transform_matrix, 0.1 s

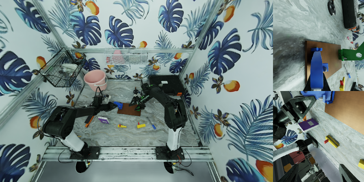R 301 -36 156, -31 77 -56, -5 -60 -80, 72. L 366 131 55, 41 -71 -57, -8 -65 76, 13. Camera -56 -61 808, 63 0 -78, 0 -100 0
right matrix: 0.950 -0.055 -0.309 0.301 0.216 -0.599 0.771 -0.036 -0.227 -0.799 -0.557 0.156; gripper: 0.072
left matrix: 0.907 -0.082 0.414 0.366 0.266 -0.649 -0.713 0.131 0.327 0.756 -0.567 0.055; gripper: 0.013

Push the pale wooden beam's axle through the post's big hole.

right matrix: 0.950 -0.054 -0.308 0.301 0.216 -0.599 0.771 -0.036 -0.227 -0.799 -0.558 0.156; gripper: 0.073
left matrix: 0.910 -0.077 0.408 0.366 0.276 -0.623 -0.732 0.131 0.311 0.779 -0.545 0.052; gripper: 0.000
